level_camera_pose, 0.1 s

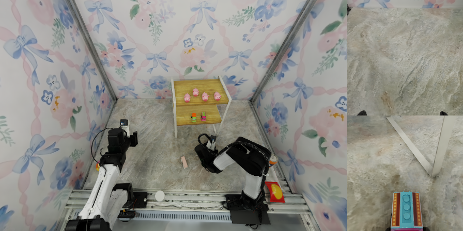R 232 854 452, 30 41 86, 94 1 -33, 27. L -246 689 434, 2 50 87, 100 0 -2, 62. Camera 869, 0 78 63, 100 1 0
R558714363530541586594501467027 L439672358502550587600500498062

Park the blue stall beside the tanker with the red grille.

R558711363530540587594501467023 L439672358502550587600500498064
